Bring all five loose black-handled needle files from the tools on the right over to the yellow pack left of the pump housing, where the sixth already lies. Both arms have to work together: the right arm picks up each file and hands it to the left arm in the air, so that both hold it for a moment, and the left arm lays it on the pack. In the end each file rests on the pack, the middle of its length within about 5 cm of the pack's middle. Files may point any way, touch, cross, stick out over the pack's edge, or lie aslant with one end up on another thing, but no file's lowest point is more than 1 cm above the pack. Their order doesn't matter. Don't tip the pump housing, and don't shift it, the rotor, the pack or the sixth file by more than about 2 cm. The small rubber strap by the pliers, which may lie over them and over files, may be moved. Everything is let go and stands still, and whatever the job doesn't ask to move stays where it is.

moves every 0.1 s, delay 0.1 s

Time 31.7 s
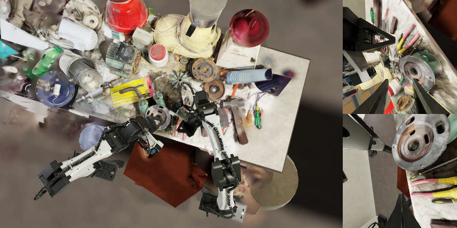C582 R511837279438574473541559570000 L491828288562570534439571466049

R495494490494500504500 L504499492500506497500
R497496493496500503500 L502500493499504498500
R498497496 L500501495
R499499498 L500499497
L499498499
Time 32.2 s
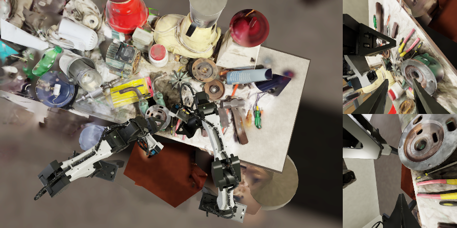C582 R510835277435569469538565566000 L493828286566568530439573469049

L499498500
L499498501
hold
hold
hold
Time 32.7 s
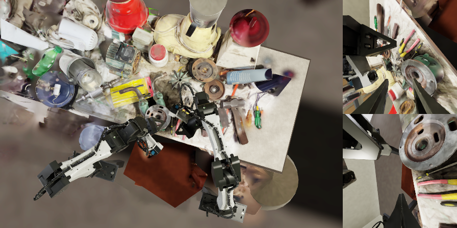C582 R510834276435569469538565566000 L493828286567568530439573470049

R512495505501501497514
R524489509502503495510
R547492517506510485512
R569498523510517476500
R585502526513522467508
R590499528518525463506
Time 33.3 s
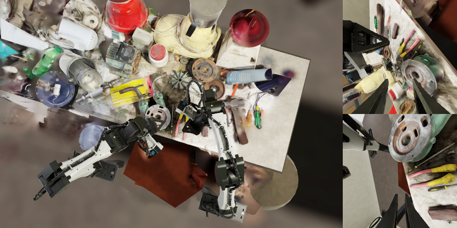C582 R521835281441577475550559564015 L493828286567568530439573470049

R588507531521526460507
R587519533522527459505
R572538531520526462500
R559550531520524466500
R541543529519519474500
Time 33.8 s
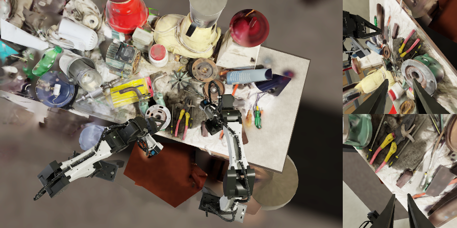C582 R548844285474597498582523552024 L493828286567568530439573470049

R529530530520515480500
R520510532519511487500
R514499528516508491500
R511493524513506493500
R510493518511505494500
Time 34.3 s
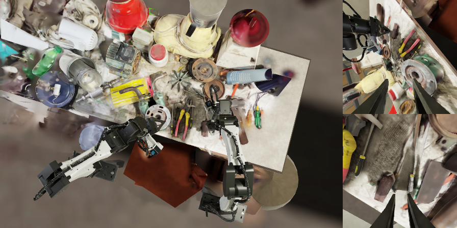C582 R554856288489599508589506544024 L493828286567568530439573470049

R510493515509505494500
R509493514509504495500
R508493511508504496500
R506493509506502497500
R503492507505501498500
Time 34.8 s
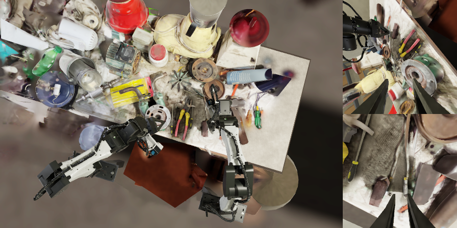C582 R556857291494599513591501542024 L493828286567568530439573470049

R502493505504501499500
R500495503
hold
R499501498
R499502498
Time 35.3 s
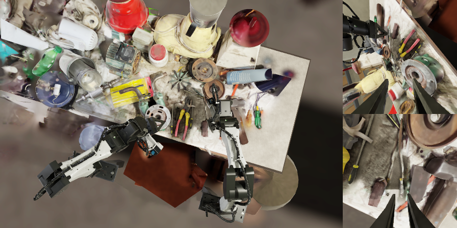C582 R557854293495598518592497540024 L493828286567568530439573470049

R499502498
R499502498
R499502498
R499501499
R499501500
R500500500
hold
R500507500497499500500
R499513501496499500500
R499517501495498500500
R499517501495498500500
R499517502495498500500
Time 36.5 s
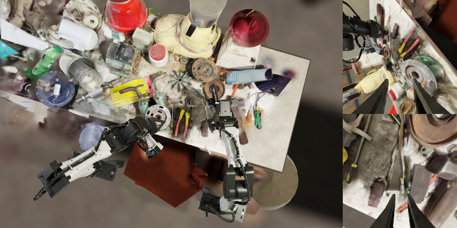C582 R557856292495599516592498540024 L493828286567568530439573470049

R500515503496499500500
R499513504496499500500
R499514504496499500500
R499514504496499500500
R499514503496499500500
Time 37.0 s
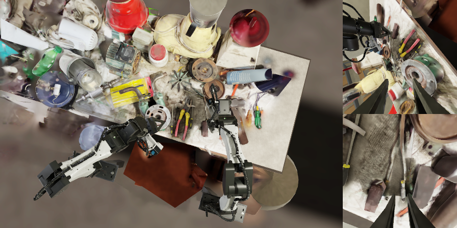C582 R557859292496599513592499540024 L493828286567568530439573470049

R499514503496498500500
R499512503497498500500
R499509504
R499508504
R500508504
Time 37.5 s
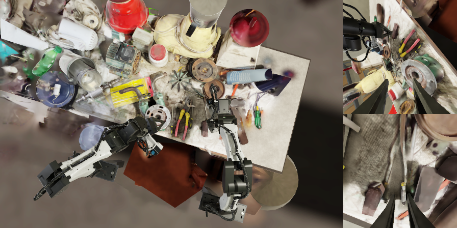C582 R557861292496599511592500540024 L493828286567568530439573470049

R499508503
R499508503
R500507502
R500507500
R500507497
R500507497
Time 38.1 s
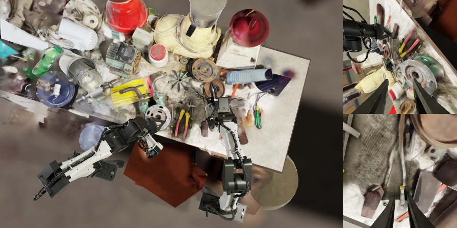C582 R556861293496599511591499541024 L493828286567568530439573470049

R500506497
R500507497498500500475
R500506497498500500475
R501504496498500500491
R501503496
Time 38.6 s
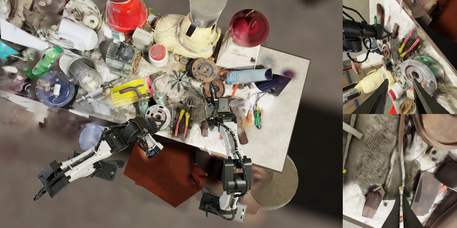C582 R556861293495599511591500542005 L493828286567568530439573470049

R502503496
R502503496
R501490496497499501496
R501478496497498503496 L499499500
R497457496496495508496
R492438494495492513496 L499499501
R476431487493489520496
